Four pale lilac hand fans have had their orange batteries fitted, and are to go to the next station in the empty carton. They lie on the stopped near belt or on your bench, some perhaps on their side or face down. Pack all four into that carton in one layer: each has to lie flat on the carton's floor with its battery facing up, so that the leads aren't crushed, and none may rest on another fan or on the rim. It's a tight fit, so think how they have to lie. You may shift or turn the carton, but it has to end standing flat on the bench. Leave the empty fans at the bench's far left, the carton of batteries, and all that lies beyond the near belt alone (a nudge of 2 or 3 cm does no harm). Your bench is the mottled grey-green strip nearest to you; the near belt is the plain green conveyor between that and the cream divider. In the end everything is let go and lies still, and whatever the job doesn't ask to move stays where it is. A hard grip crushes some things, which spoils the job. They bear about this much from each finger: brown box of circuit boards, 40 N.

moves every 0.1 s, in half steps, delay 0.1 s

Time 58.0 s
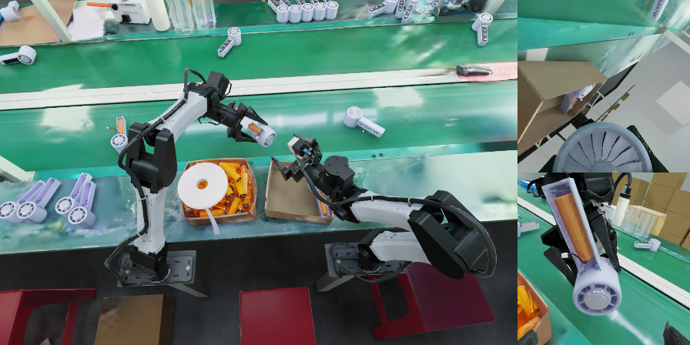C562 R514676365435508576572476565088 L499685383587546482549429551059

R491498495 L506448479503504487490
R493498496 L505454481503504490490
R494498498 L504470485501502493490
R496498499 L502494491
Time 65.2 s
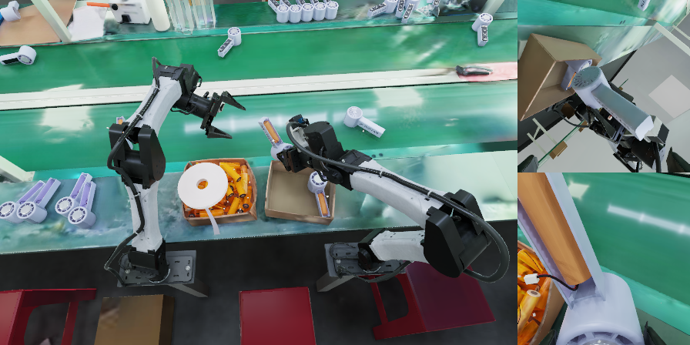C562 R518686364453569555585519548058 L481672383589542481545427552091

R515474466468522498490 L498502499507504498500
R517476460468522495490
R519478458468522495490
R519480458469522493490
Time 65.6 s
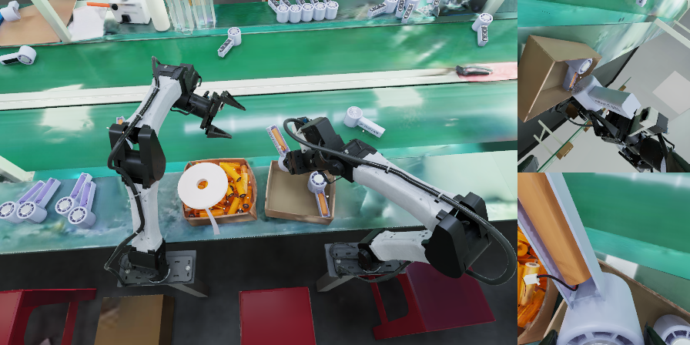C562 R523685356464583542591523534058 L481672383589541481545425548091

R520482457469522490490
R519486454469522488490
R521492455467522483490
R521498455467522481490
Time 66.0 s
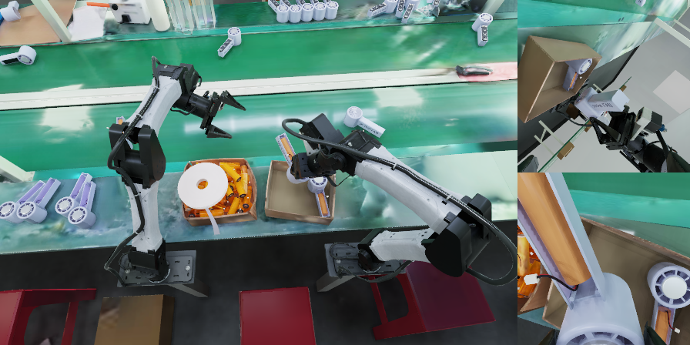C562 R528683346475593526596520519058 L481672383589541481545425548091

R521500455468522479490
R518504456471520476490
R516508461473518476490
R509508476481514482490
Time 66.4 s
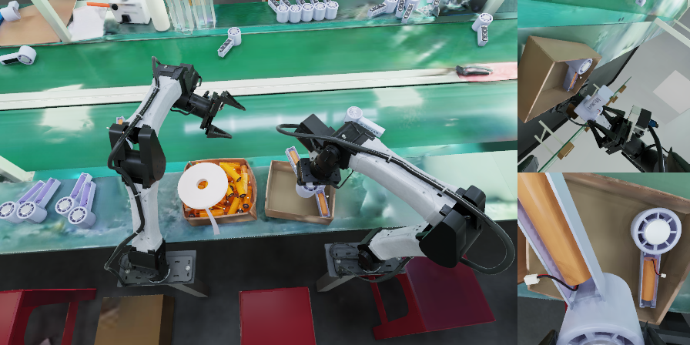C562 R532684337490599509599509507058 L481672383589541481545425548091

R506514487487510487490
R503518490492508488490
R503522487490504487490
R506524487490504487490
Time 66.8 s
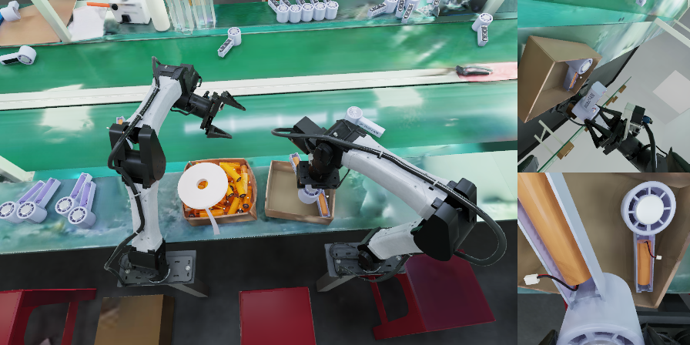C562 R532685335495600504600505501058 L481672383589541481545425548091

R509526486490504487490
R510524488490502487490
R510528488492500488490
R510532488493498489490
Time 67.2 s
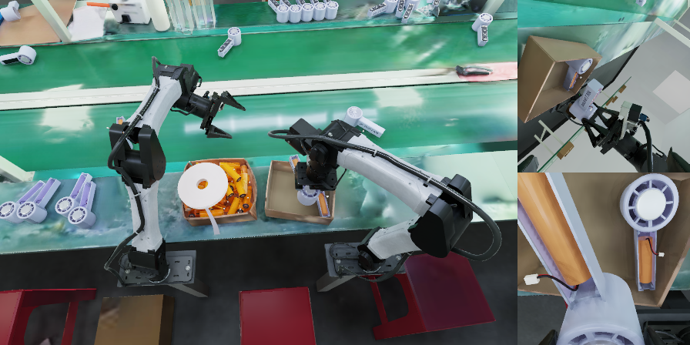C562 R532687335496600502600504499058 L481672383589541481545425548091

R511532486493498489490
R512528489493498489490
R510522490495498491490
R510520490495498491490
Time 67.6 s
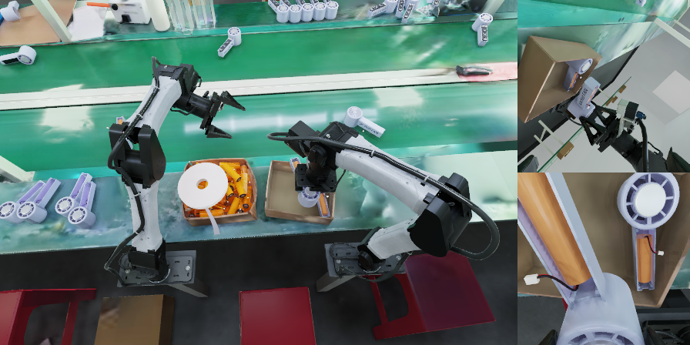C562 R533688334497600501600503499058 L481672383589541481545425548091

R510520490495498491490
R509520492495498491490
R509520492495498491490
R508516494496498492490
R507508495
R504504498
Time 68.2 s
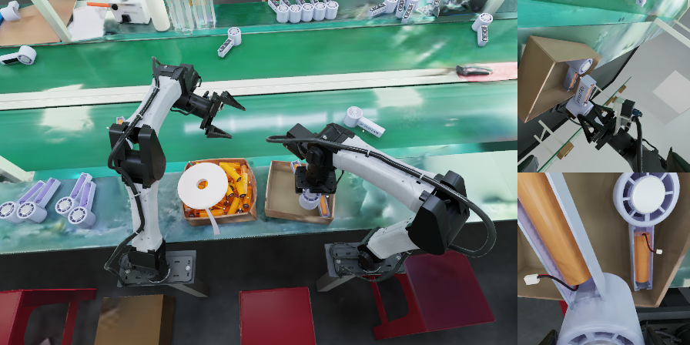C562 R533691333501600499600499499058 L481672383589541481545425548091

hold
hold
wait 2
R499510504500498500490
R500518510503496500490
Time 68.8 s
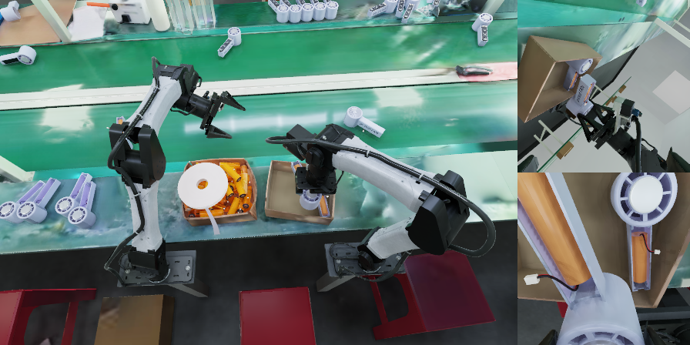C562 R534691333502600499600498499058 L481672383589541481545425549091

R498528512
R499530507
R502534504
R502534504
